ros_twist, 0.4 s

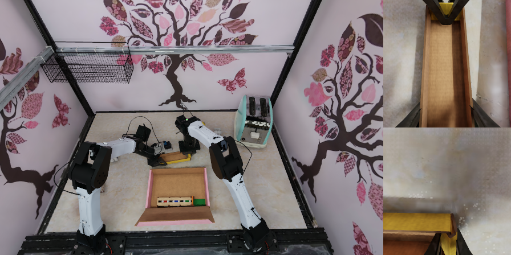R 409 -58 19, -1 5 -100, 17 -98 -5, 17. L 387 72 14, 9 -62 -78, -99 -16 2, 53. Camera -143 -54 879, 65 -2 -76, -3 -100 0

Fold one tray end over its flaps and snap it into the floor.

right_twist: {linear: {x: -0.004, y: 0.004, z: -0.011}, angular: {x: 0.03, y: 0.00, z: 0.02}}
right_gripper: {position: 0.013}
left_twist: {linear: {x: 0.004, y: 0.000, z: 0.002}, angular: {x: 0.00, y: -0.02, z: 0.00}}
left_gripper: {position: 0.048}
